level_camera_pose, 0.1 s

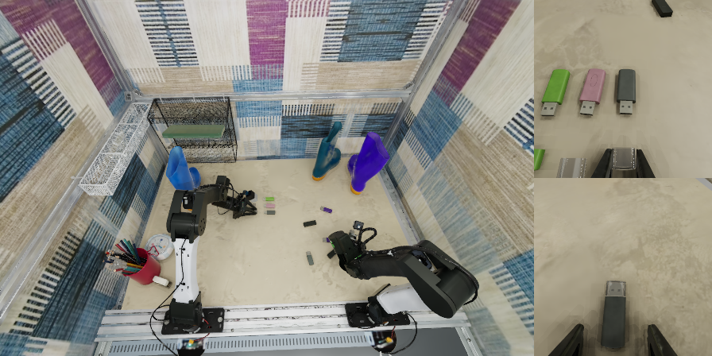R 331 876 394, 38 59 72, 90 -4 -44, 50. L -71 880 535, 84 55 1, 3 -2 -100, 17. Camera 896, -1 77 64, 100 1 0
R583719348538559572590496456050 L482720384584555501503498400017

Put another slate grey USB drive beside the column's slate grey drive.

R583721351539556573589499454050 L482721383584555502503498400002
